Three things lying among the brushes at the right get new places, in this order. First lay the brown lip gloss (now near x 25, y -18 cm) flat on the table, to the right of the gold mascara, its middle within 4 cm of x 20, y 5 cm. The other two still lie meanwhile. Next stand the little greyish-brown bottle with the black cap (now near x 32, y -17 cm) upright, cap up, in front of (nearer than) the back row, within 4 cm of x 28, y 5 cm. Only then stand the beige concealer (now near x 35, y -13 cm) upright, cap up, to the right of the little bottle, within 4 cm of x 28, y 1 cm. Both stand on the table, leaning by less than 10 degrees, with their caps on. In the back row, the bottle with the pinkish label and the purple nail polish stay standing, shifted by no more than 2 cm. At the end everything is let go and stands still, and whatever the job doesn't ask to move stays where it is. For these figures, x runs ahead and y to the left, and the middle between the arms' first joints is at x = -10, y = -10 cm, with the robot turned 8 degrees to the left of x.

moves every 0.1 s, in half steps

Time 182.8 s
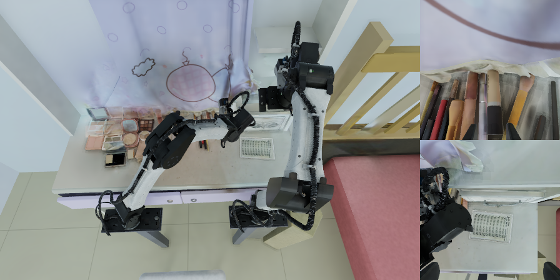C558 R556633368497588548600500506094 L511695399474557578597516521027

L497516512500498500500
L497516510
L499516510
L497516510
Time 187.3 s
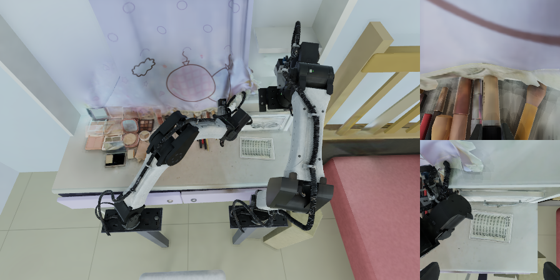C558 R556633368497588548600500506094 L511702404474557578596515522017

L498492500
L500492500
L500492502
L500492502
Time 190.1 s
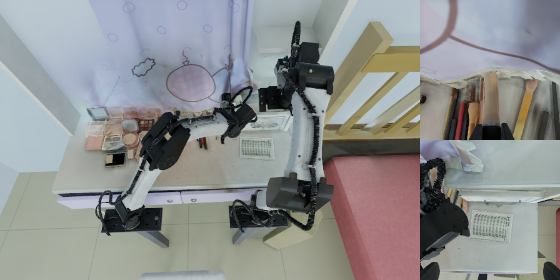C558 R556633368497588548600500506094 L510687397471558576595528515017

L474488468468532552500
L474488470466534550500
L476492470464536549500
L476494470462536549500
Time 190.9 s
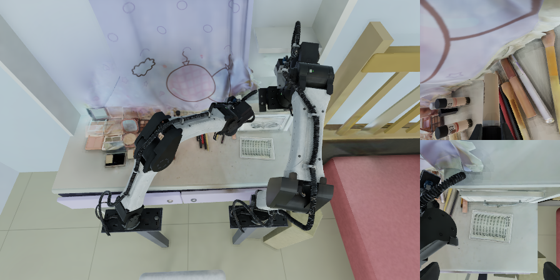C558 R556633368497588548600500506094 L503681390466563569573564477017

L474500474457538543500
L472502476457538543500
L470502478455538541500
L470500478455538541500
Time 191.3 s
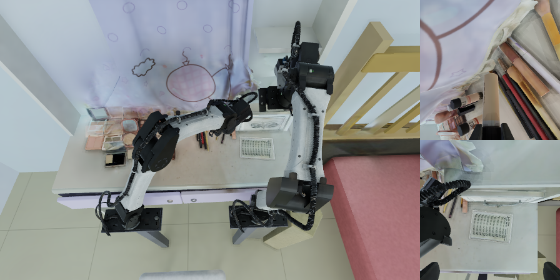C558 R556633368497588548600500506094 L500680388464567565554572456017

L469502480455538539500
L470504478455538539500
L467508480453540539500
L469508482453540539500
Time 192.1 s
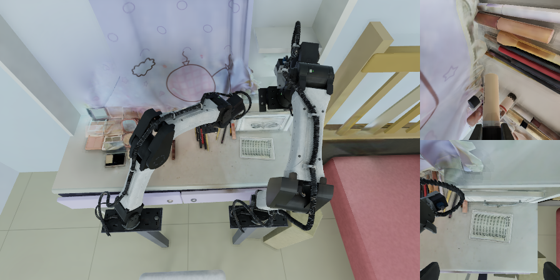C558 R556633368497588548600500506094 L492680387459573554509563423017

L469516486449542532500
L469518486447542532500
L469520486447542532500
L469528484445544532500
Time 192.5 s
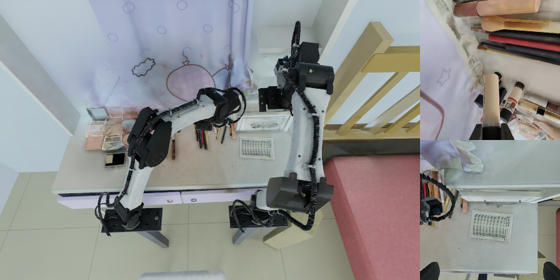C558 R556633368497588548600500506094 L488679388457575550487549414017

L469536484443544532500
L469540484441544532500
L469542486442544530500
L469550484440544530500
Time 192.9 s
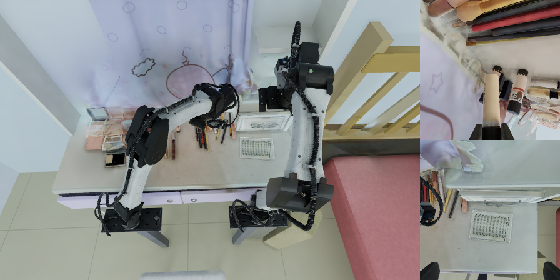C558 R556633368497588548600500506094 L484679389456578545466532412017

L469560482440542530500
L471566482440542530500
L482564479448532522500
L486566477457524517500
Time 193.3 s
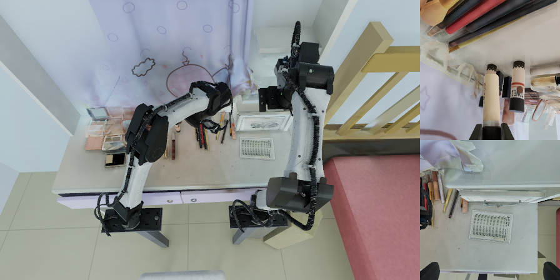C558 R556633368497588548600500506094 L481681390455579541451516414017

L490564475463516513500
L492566477465512511500
L490566477467510510500
L490570477469508510500
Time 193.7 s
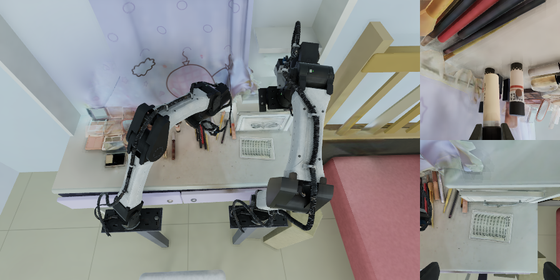C558 R556633368497588548600500506094 L480682390454580539446510416017

L492568477473506508500
L492570477473504506500
L492572477473504506500
L492570475473504506500
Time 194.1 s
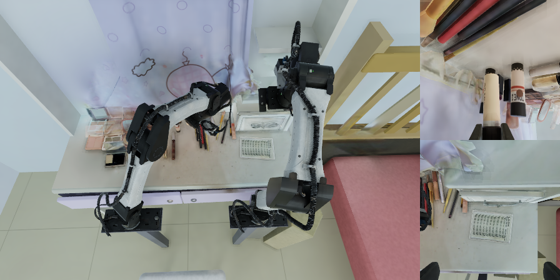C558 R556633368497588548600500506094 L480683391455580539446510417017

L492570475473504508500
L490570475473504508500
L490568475473504508500
L490566475475504508500
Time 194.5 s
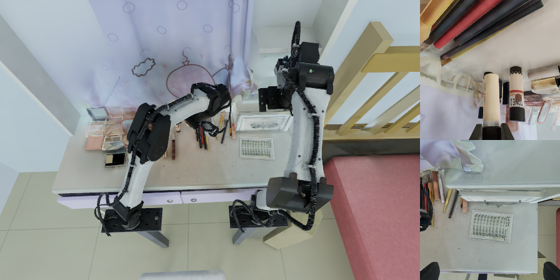C558 R556633368497588548600500506094 L480686390454581537445506417017

L492558477477502506500
L495534484486502503500
L498510494494500500500
hold
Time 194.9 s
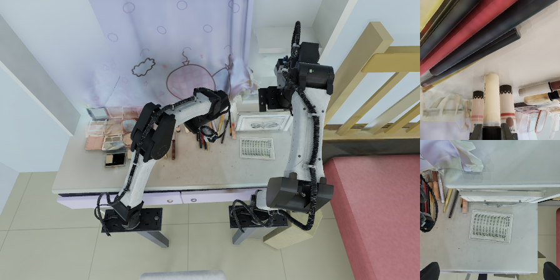C558 R556633368497588548600500506094 L479692388452582531444499417017

hold
L500496498
hold
L498496498
L498496498
L498496498
L498496498
L498496498
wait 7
L498496498500500500517
L498498498500500500517
L500496500500500500510
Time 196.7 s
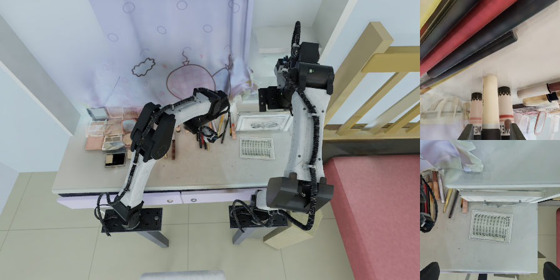C558 R556633368497588548600500506094 L479692387452583530444498417033

L502494500
L502494502
L502494504
L512478497
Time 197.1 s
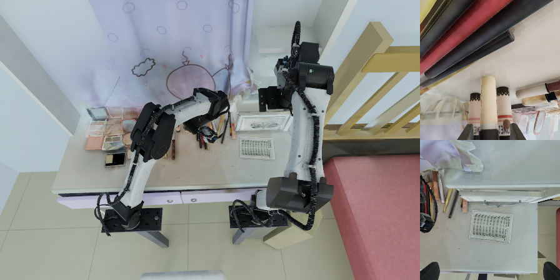C558 R556633368497588548600500506094 L479692387452583529444497417033

L523460492
L530444476500500494510
L535434464501496488510
L531438438493494479529
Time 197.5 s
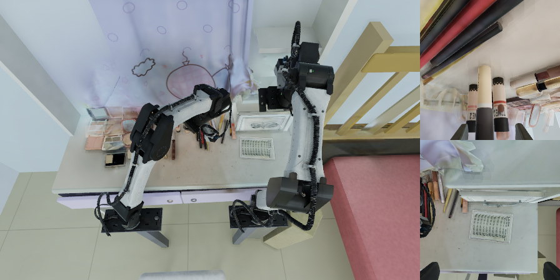C558 R556633368497588548600500506094 L481686384453584528445497417049

L525442430490492475525
L519450431488492473512
L515466433488492477528
L513486439485492481527
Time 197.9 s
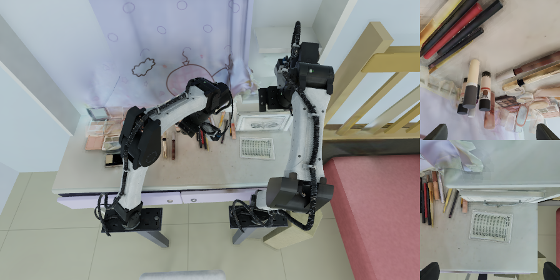C558 R556633368497588548600500506094 L482677376463590525447501415080

L512496445485494485514
L513498455489494487500
L513498463491496487500
L512496467493496489500
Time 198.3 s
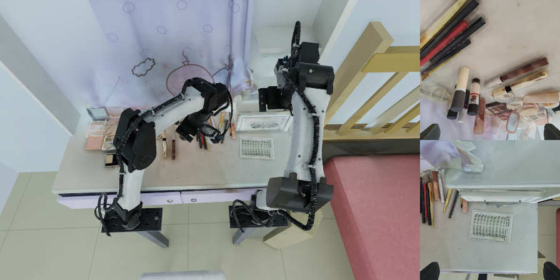C558 R556633368497588548600500506094 L483675370469593518449500414094

L512496471495498490500
L512496471495498492500
L512496471495498492500
L512498477495498492500
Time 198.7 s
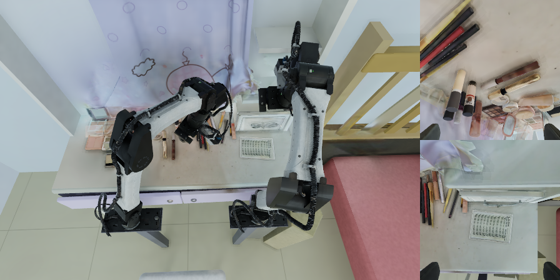C558 R556633368497588548600500506094 L483674367472595516450500414094

L511502481496498494500
L509504487
L509504489
L509504491
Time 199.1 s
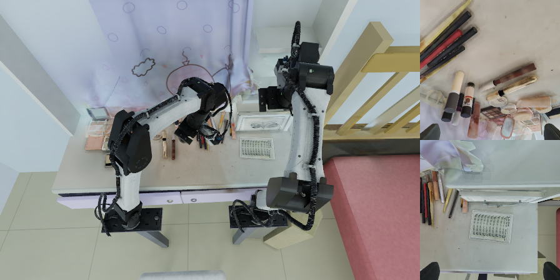C558 R556633368497588548600500506094 L483674366473595515450500413094

L509504491
L509504493
L508502497
L506500500
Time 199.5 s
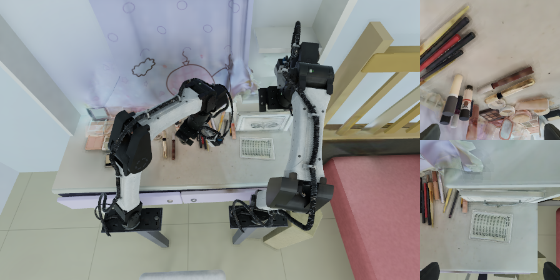C558 R556633368497588548600500506094 L484674365474595514450500413094

hold
hold
hold
hold
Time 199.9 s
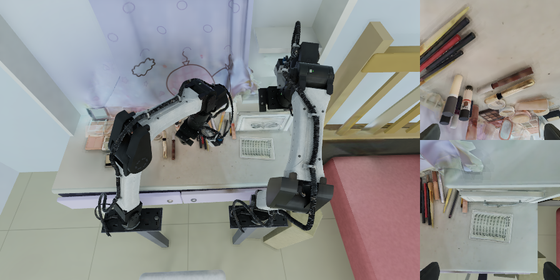C558 R556633368497588548600500506094 L484674365474595514451500413094

hold
hold
hold
hold
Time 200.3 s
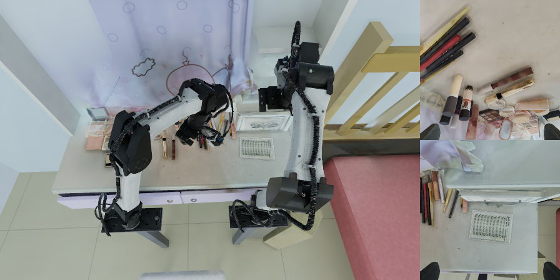C558 R556633368497588548600500506094 L484674365474595514451500413094

hold
hold
hold
hold
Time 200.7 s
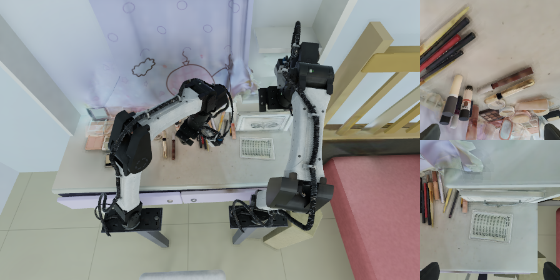C558 R556633368497588548600500506094 L484674365474595514451500413094

done
